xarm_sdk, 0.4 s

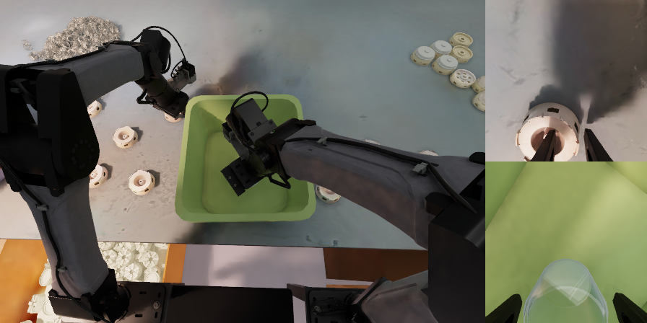R 296 -21 48, 26 20 -95, 61 -79 0, 92. L 491 190 23, 22 -11 -97, -49 -87 -1, 31. Camera 63 -16 578, 43 2 -90, 3 -100 -1
right.set_servo_cartesian([295.9, -20.6, 47.7, 179.9, -18.8, 37.7])
right.set_gripper_position(850)
left.set_servo_cartesian([491.4, 189.6, 23.1, -179.4, -14.5, -29.5])
left.set_gripper_position(288)

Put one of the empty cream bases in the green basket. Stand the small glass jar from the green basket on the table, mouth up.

right.set_servo_cartesian([296.8, -18.6, 50.7, 180.0, -19.1, 37.8])
left.set_servo_cartesian([489.4, 191.4, 21.0, -179.9, -14.1, -29.1])
left.set_gripper_position(276)
